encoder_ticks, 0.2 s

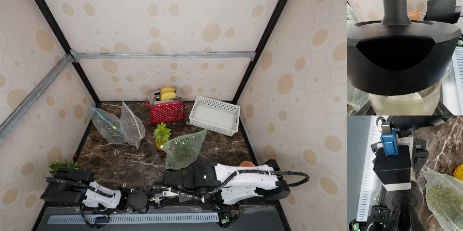R joints 90 69 72 -77 9 -16, 28 -74 203, 14 26 -96, 95 23 20, 15. L joints -96 85 13 52 -26 4, 40 -43 89, 36 -88 -31, -93 -30 -22, 65. Camera -128 -53 883, 64 -1 -77, -1 -100 1
3074,2830,2863,1176,2152,1861,15,957,3014,2198,2635,1748,2097,65

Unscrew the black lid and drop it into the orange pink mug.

3079,2833,2871,1164,2158,1864,0,963,3010,2196,2635,1752,2098,48
